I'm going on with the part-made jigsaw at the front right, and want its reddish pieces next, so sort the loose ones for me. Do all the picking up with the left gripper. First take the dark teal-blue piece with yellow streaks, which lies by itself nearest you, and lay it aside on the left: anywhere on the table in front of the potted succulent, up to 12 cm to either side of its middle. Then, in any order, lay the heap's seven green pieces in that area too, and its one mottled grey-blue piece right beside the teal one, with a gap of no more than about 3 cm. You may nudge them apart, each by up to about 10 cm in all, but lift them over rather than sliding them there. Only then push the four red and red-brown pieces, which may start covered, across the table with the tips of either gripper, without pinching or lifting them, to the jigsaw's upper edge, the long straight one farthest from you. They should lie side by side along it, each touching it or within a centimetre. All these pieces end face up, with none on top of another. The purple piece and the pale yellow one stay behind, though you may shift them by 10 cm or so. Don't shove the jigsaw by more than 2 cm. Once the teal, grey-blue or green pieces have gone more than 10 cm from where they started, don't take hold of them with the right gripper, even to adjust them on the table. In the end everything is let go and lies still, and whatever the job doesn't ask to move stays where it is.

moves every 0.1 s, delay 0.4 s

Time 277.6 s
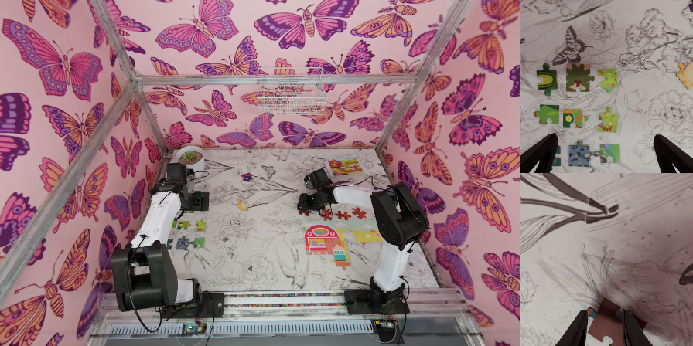C550 R548718383467590528594529516035 L439687368499591542600500502093

R515503490498503495500
R515503490498503495500
R513503491498502496500
R509503494498501497500
R505502496
R504502497
R503502497
R503502497
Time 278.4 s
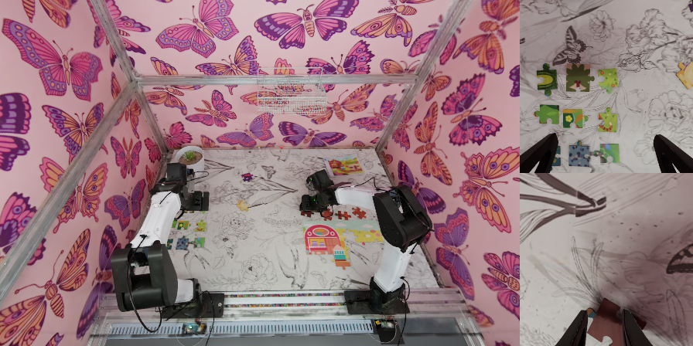C550 R551718381470591528595527514035 L439687368499591542600500502093

R503502498
R503502498
R503502497
R503502497
R503502498
R503502497
R503502497
R506502495
R508502494
R509502493
R508502492
R508502492
R507502492
R505502494
R503502495
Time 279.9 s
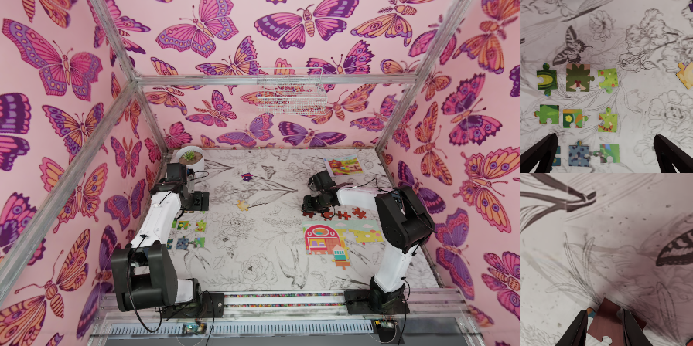C550 R553718380471592528596526512035 L439687368499591542600500502093

R501502496
R501502497
R501502497
R501502497
R501502497
